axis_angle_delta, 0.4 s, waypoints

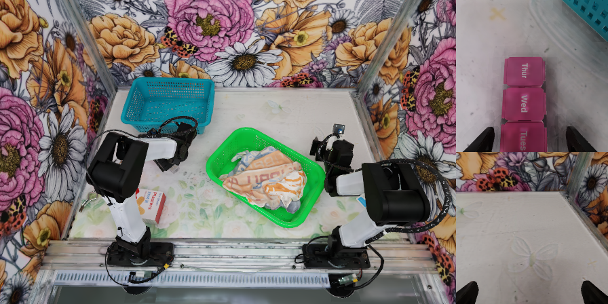R 384 -338 99, 92 -21 -33, -19 -98 7, 92. L 355 279 25, 41 47 -78, 74 -67 -1, 64. Camera -183 27 888, 55 1 -84, 1 -100 0

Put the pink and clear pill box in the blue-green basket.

right position: 0.0 0.0 0.0
left position: -0.2 0.3 -0.9; rotation: 0.30 0.86 0.41 0.5; gripper: 5.0
